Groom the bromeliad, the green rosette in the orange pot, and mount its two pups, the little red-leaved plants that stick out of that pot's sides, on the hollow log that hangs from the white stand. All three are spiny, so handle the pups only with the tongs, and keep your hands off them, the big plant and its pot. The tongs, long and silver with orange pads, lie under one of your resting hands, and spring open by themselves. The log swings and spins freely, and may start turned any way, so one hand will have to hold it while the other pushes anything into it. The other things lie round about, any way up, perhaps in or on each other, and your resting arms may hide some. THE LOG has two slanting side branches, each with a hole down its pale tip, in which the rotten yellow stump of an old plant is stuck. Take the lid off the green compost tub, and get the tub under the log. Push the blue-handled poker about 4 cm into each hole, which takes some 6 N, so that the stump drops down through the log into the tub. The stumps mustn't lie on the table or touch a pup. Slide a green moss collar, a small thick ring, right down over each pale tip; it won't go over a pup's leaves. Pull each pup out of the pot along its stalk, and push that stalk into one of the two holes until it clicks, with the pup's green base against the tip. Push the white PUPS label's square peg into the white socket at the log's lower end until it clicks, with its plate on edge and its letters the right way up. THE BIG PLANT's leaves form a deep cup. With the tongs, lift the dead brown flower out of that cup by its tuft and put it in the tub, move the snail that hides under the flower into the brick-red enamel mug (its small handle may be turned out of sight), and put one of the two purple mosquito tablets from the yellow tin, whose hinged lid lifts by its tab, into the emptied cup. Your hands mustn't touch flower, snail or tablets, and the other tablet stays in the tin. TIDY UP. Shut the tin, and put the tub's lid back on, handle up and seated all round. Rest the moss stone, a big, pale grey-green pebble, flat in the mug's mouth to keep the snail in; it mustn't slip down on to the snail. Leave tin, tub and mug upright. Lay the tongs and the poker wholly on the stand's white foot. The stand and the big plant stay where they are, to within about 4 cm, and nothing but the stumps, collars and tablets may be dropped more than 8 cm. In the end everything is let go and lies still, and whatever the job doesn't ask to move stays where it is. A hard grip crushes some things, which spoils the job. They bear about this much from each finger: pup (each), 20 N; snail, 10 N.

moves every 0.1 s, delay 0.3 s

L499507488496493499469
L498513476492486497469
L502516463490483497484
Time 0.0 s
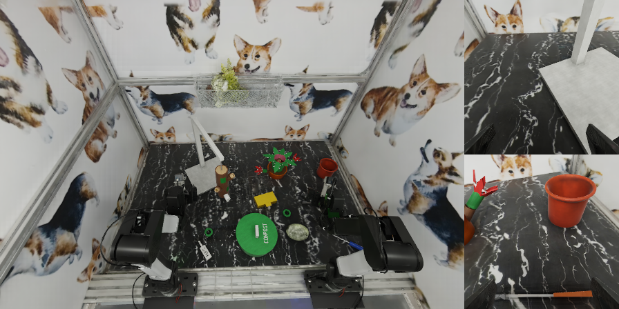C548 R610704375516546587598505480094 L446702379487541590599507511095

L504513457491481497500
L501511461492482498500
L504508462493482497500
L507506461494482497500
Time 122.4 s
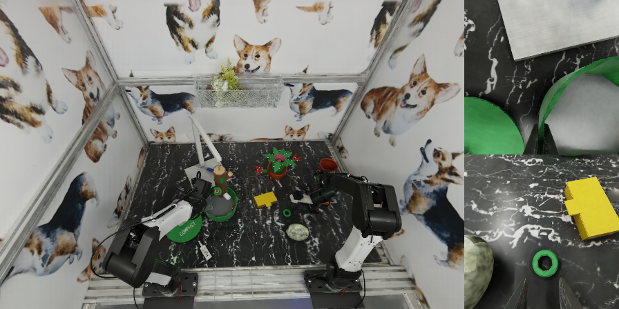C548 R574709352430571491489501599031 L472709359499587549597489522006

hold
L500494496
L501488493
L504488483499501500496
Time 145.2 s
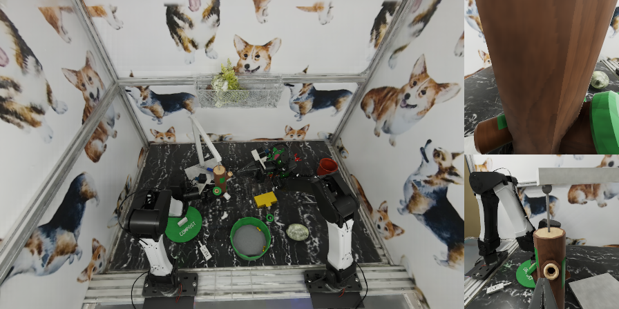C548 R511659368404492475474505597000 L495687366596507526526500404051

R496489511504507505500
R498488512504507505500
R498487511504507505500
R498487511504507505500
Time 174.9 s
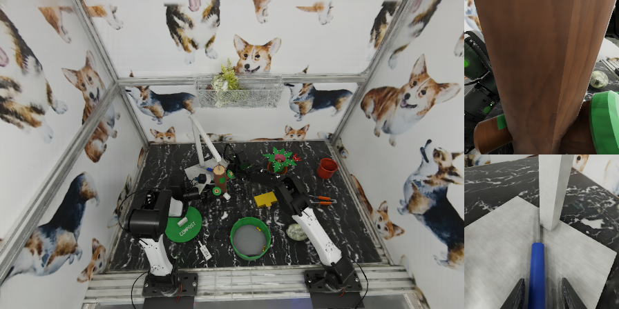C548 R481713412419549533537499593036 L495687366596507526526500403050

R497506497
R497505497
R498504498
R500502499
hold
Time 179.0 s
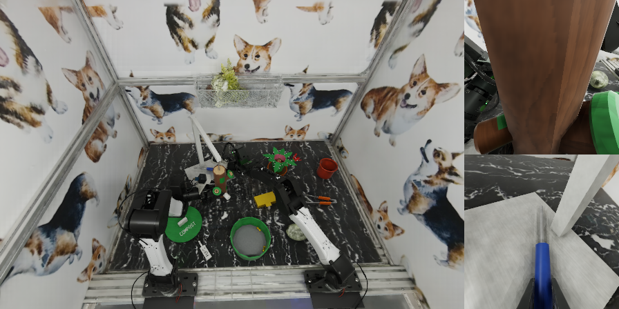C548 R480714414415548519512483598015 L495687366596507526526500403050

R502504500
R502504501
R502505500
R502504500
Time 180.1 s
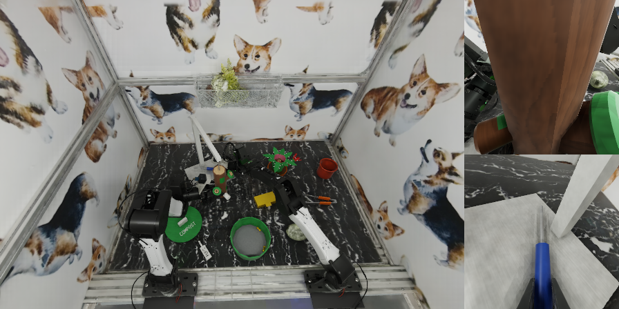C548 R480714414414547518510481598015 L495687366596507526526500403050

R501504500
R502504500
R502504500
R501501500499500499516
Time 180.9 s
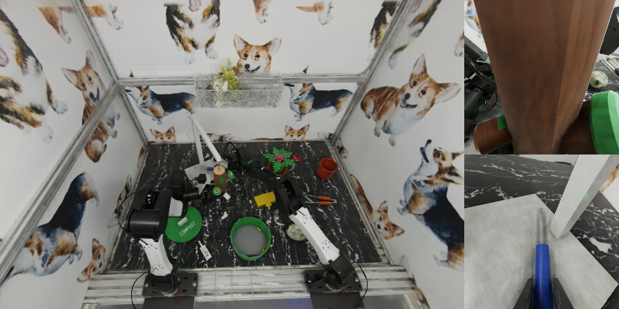C548 R480714415413547518510480598025 L495687366596507526526500403050

R500501498
R500498497
R500495497
R500492497
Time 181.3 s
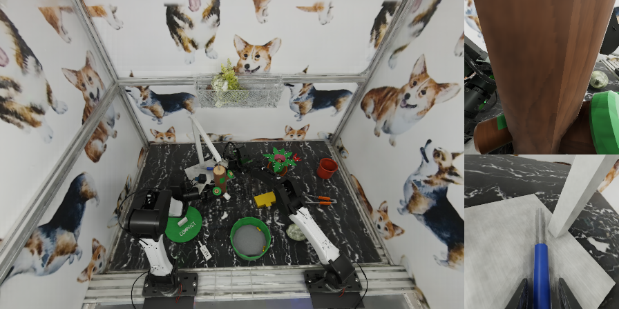C548 R480714415413547519510480597030 L495687366596507526526500403050

R500490496
R501487496499499499500
R502485495
R505479495
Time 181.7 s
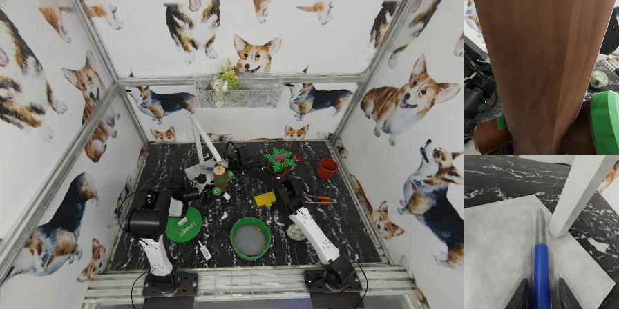C548 R480714415413546518510480597030 L495687366596507526526500403050

R507473495
R509467496
R509461498
R506461500
R502461501503500503500
R499461501505500504500
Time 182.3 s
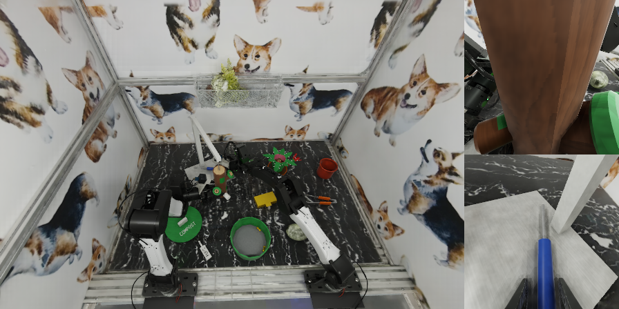C548 R482714414415549517509483598030 L495687366596507526526500403050

R498461501505499504500
R497460502506499504500
R496460503506499505500
R496461503506499505500
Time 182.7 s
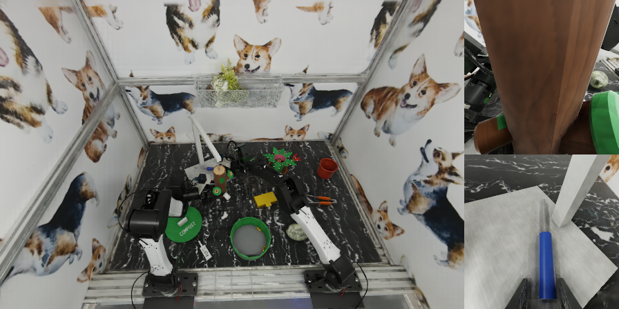C548 R484714413416551516509485598030 L495687366596507526526500403050

R496463504506499505500
R497472503505499504500
R497485502503499503500
R498496501
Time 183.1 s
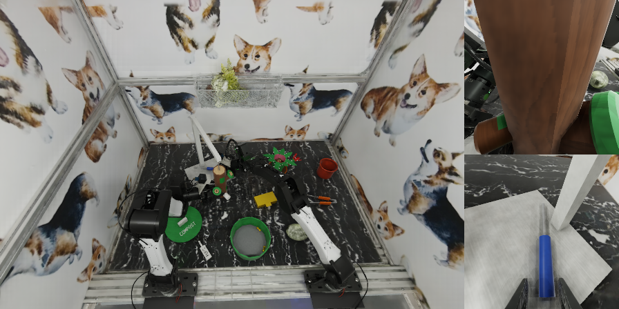C548 R484710413415551516510484598030 L495687366596507526526500403050

R498501501
R498501501
R499501501
R499503501
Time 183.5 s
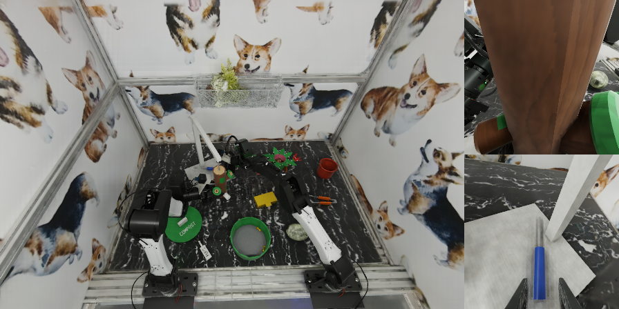C548 R484704413414548517510482598030 L495687366596507526526500403050

R500506500
R500506500
R500507500
R500507499
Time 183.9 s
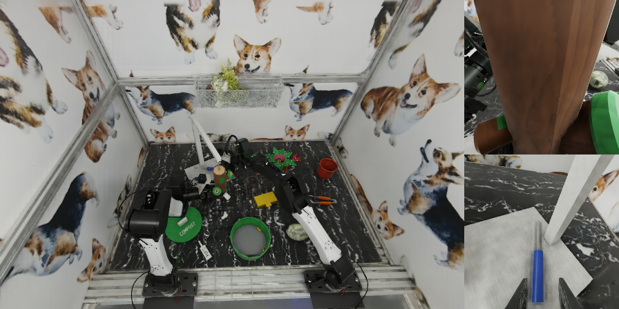C548 R483703414413547518509480598030 L495687366596507526526500403050

R501507499
R501508499
R501508499
R507499496499503499519
R514490492500505500519
R523480483499507498511
R526455483502508500500
R524438486505508502500
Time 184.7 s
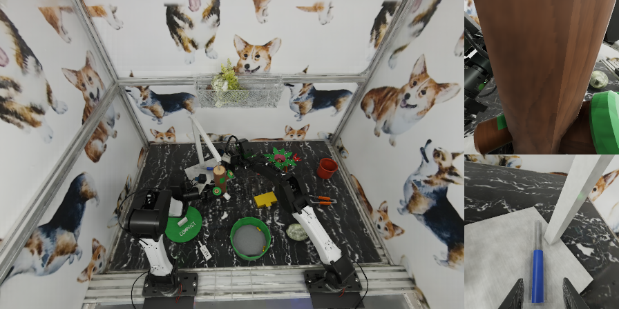C548 R484706413414548517509482598043 L495687366596507526526500403050

R524436486505508502500
R527449482502508500500
R530463477498508498500
R522476483498506498500
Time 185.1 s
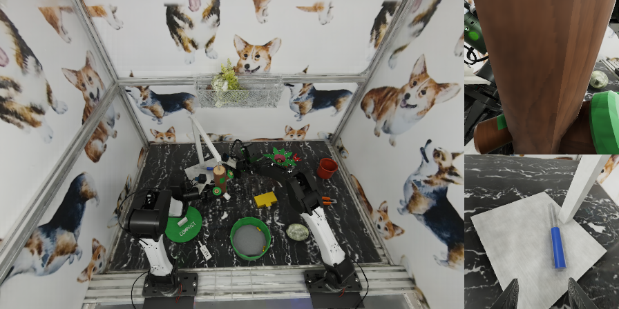C548 R493702405417552519514487598049 L495687366596507526526500403050

R522475483498506498500
R525474479498507497500
R531472472496508496500
R524472480498506497500
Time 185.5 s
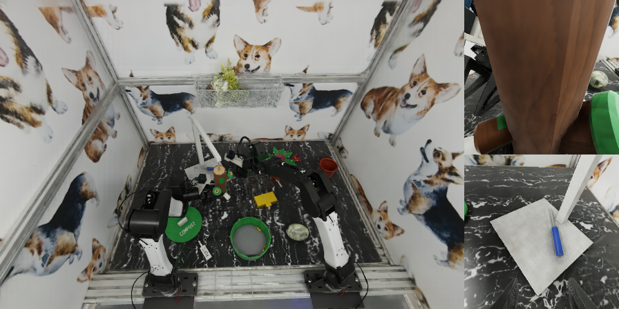C548 R500692399418553522518487597049 L495687366596507526526500403050

R525470481498507498500
R528475478497508497500
R534479471494509495500
R534475468494510495500
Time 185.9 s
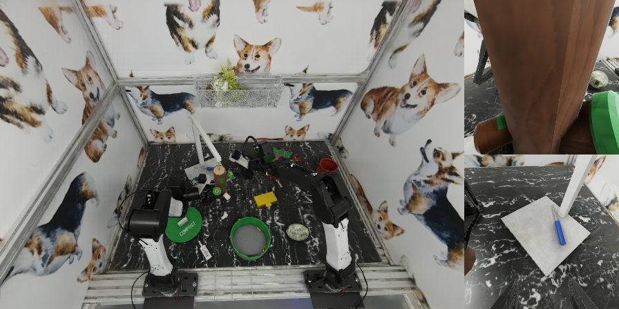C548 R506686393420554525522488597049 L495687366596507526526500403050

R532473466495512495500
R532477465494513495500
R529483461493515494500
R527488459492516493500
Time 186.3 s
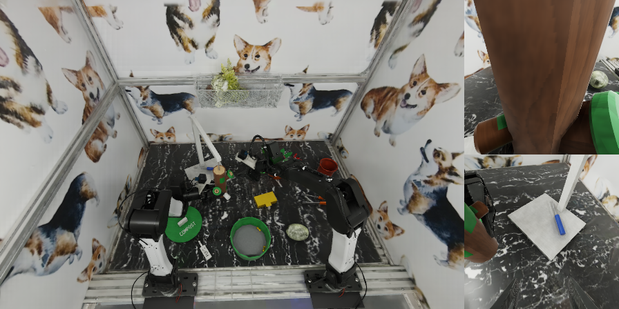C548 R515679385423557528529491595049 L495687366596507526526500403050

R524492457492516493500
R519495454492517493500
R517499453492518493500
R516502453492519493500
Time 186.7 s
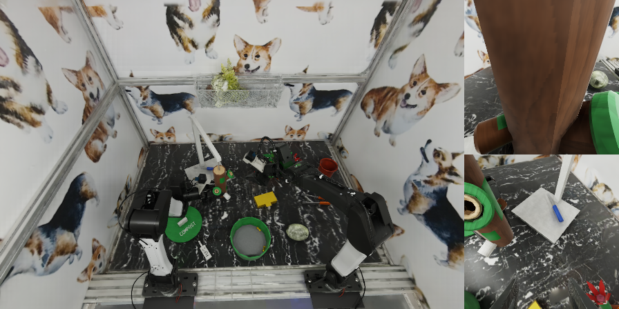C548 R523672375429561535540493591049 L495687366596507526526500403050

R513504453493520494500
R511505455493521494500
R509506458494520494500
R504508461495519495500
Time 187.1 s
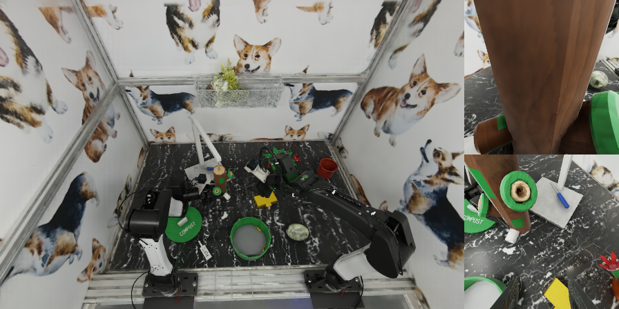C548 R525670361437567540551497586049 L495687366596507526526500403050

R501512463496518496500
R498513463496517497500
R493514468497515498500
R488514473498514499500
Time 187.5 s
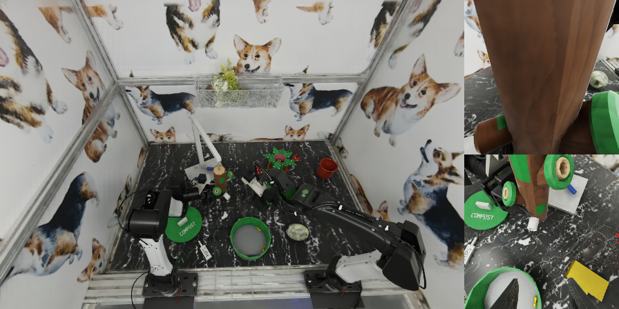C548 R522670346445571543561499579049 L495687366596507526526500403050

R484517477498513499500
R488518485498511498500
R486518487499510498500
R482516488500510499500
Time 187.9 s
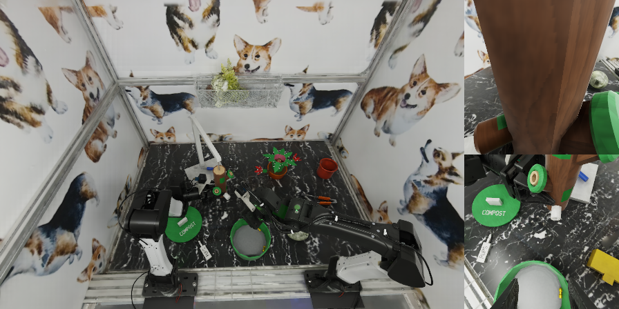C548 R516674334449574544567502575049 L495687366596507526526500403050

R476517485500509499500
R480510490501508500500
R480508491502508501500
R478509490502509501500
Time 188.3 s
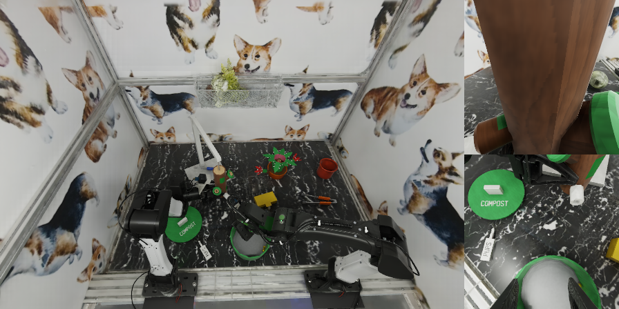C548 R510683327455578542571502571049 L495687366596507526526500403050

R472514486501508500500
R480511490502507500500
R482512490502507499500
R481512489502507499500
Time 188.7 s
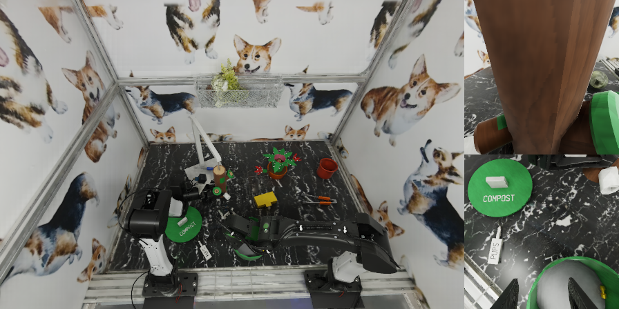C548 R502690322458581542573503568049 L495687366596507526526500403050

R474516485502506498500
R484513488502505498500
R486513490502506497500
R486511491502506497500
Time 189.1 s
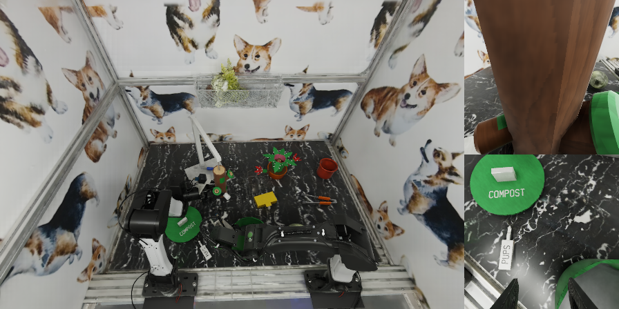C548 R494696317461582541576503565049 L495687366596507526526500403050

R482511490503506498500
R487513489503505496500
R496510493503505496500
R498506497503504496500
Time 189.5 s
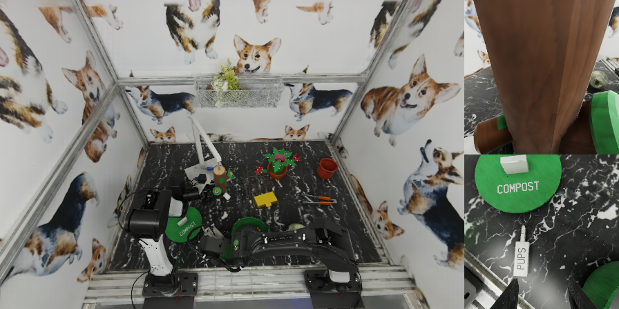C548 R486702312463583540577504563049 L495687366596507526526500403050

R499504498504504497500
R498504498504504497500
R499505497504503497500
R500505497504503496500
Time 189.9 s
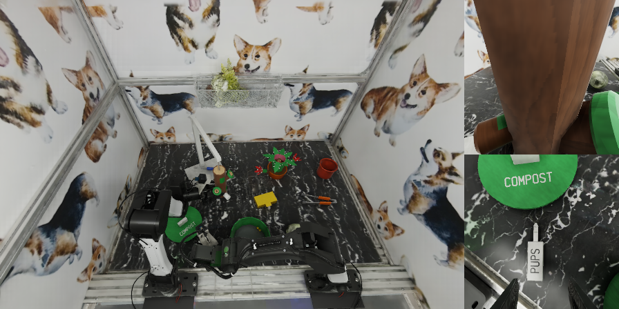C548 R482706309465585540579504562049 L495687366596507526526500403050

R501504498504503496500
R500503498504503496500
R502503498505502496500
R504502499505502496500
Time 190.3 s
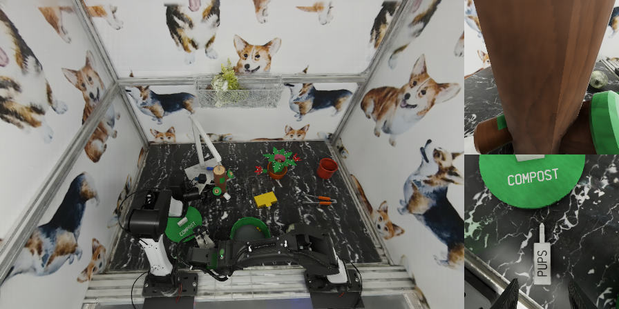C548 R480708307465585540580504560049 L495687366596507526526500403050

R506501500505502496500
R506499502505502497500
R506498502505502497500
R506499502505501497500
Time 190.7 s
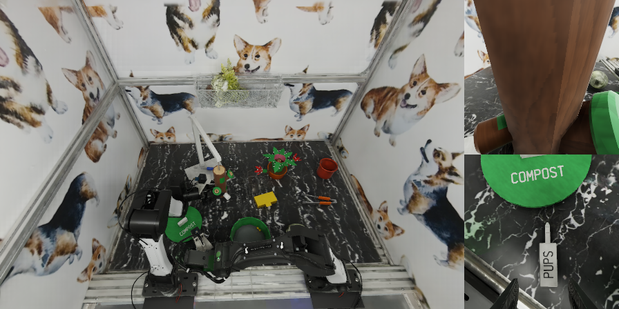C548 R478709306466585540580504560049 L495687366596507526526500403050

R506499502505501497500
R505499501504501497500
R504499501503501498500
R503500501
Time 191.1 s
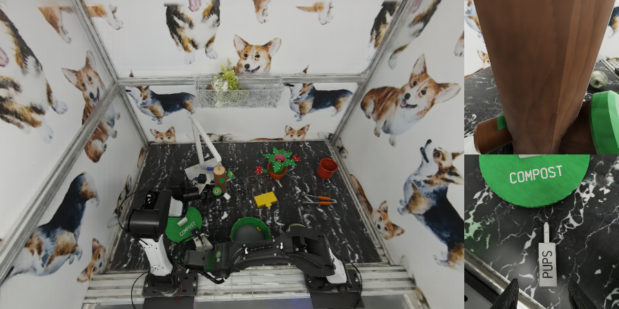C548 R479709306467585541580503559049 L495687366596507526526500403050

R502501501
hold
hold
hold
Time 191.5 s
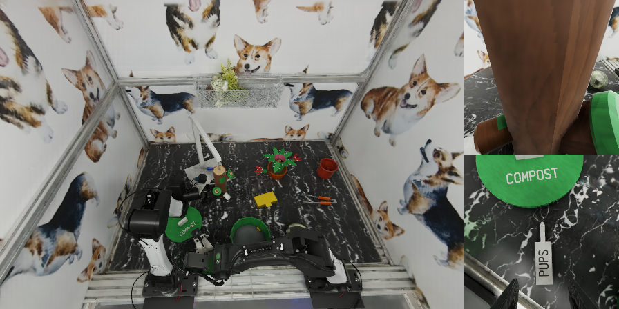C548 R479708307469584544581499559049 L495687366596507526526500403050

R496509503500499502500
R492516506500498504500
R492517506500498505500
R495520507500498502500
R496516507
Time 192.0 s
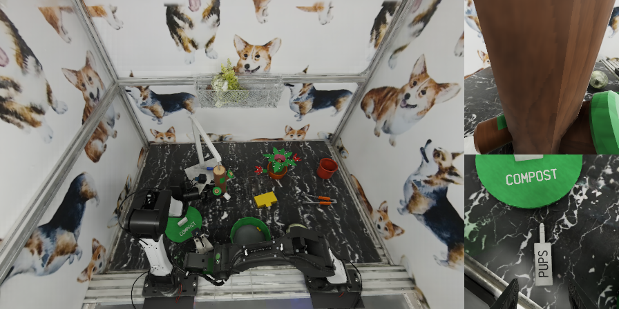C548 R479709307468584544581500559049 L495687366596507526526500403050

R496514508
R499513507
R499513507
R499513506
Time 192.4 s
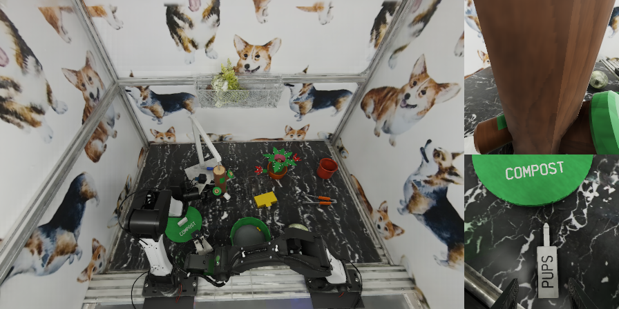C548 R478714307466583544580501560049 L495687366596507526526500403050

R498513506499499500500
R499513507
R499512506
R499508505
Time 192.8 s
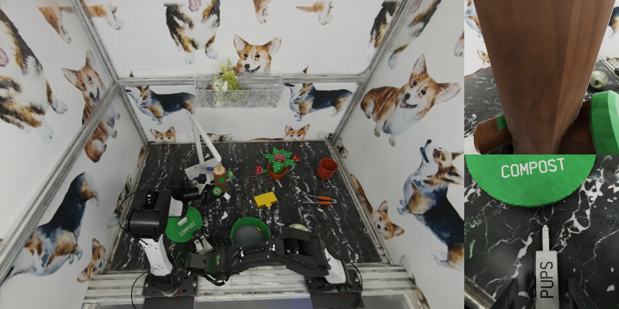C548 R477716308466583545580501560049 L495687366596507526526500403050

R500506504
R500505503
R501505503
R501505503
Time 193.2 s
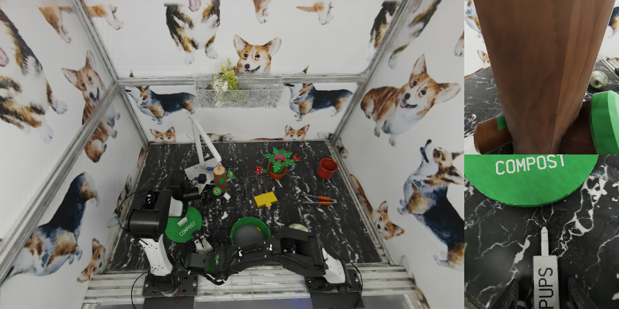C548 R477719309466583545580501559049 L495687366596507526526500403050

R501505503
R501505502
R502505501
R503505499
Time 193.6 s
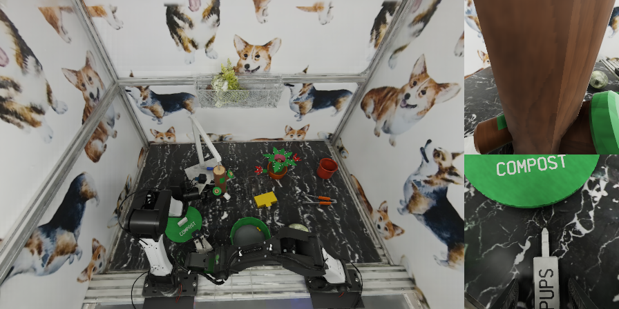C548 R477719310465582545580501560049 L495687366596507526526500403050

R504505499
R504505499
R504505499
R504505499
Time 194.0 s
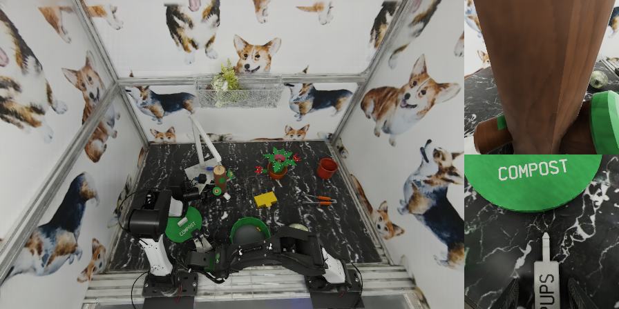C548 R476719310464582545580502560049 L495687366596507526526500403050

R505505499499500498491 L499498503501494500490
R505504499499500498491 L497496506502488500490
R504504498498500498482 L498498502501486500490
R503504497498500498482 L500499498499487500490
R503504496498500498482 L500499498499491500490
R502504494498499498483 L500500499500495500490
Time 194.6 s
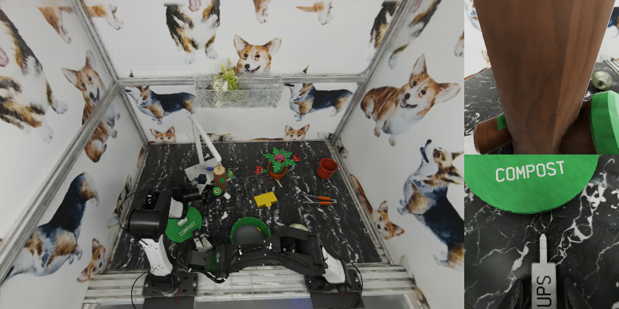C548 R476719311465581546580501560038 L495687366595506531531500405050

R500492492496498500484
R498480490495497501485
R499472492491496506491
R499464494488494511491
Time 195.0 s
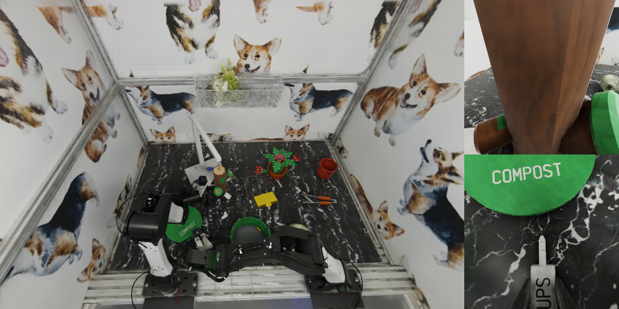C548 R477719312465581546580501560023 L495687366592507538538499408050

R506457499486494516491
R507450507486495521490
R505443513487496526490
R500437514487496529490
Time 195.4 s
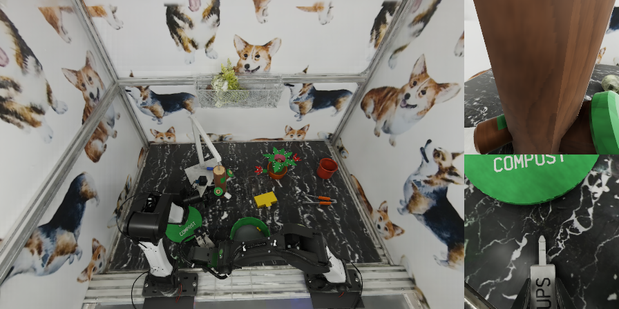C548 R480718310463586535578508562023 L495687366592507539539500408050

R498436512488495530490
R498436512488495530490
R500437512488494530490
R501437512488494530490
